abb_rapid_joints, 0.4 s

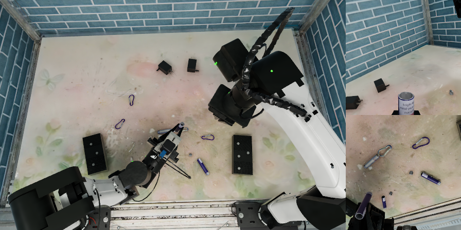R joints 28 95 103 -91 -9 62, 259 -135 238, 2 21 -98, -54 -82 -18, 7. L joints -62 101 23 81 -24 14, 251 -25 166, 79 -61 5, -59 -78 -21, 12. Camera 52 -13 828, 35 0 -94, -3 -100 -2
T_ROB_R: MoveAbsJ [28.4,94.9,103.2,-91.1,-9.2,62.0], vmax, fine, tool0;
T_ROB_R: g_MoveTo 6.9;
T_ROB_L: MoveAbsJ [-62.0,101.3,23.4,81.3,-24.3,13.9], vmax, fine, tool0;
T_ROB_L: g_MoveTo 12.3;

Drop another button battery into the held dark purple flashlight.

T_ROB_R: MoveAbsJ [39.5,106.7,113.0,-88.7,-12.8,76.1], vmax, fine, tool0;
T_ROB_R: g_MoveTo 0.0;
T_ROB_L: g_MoveTo 0.0;
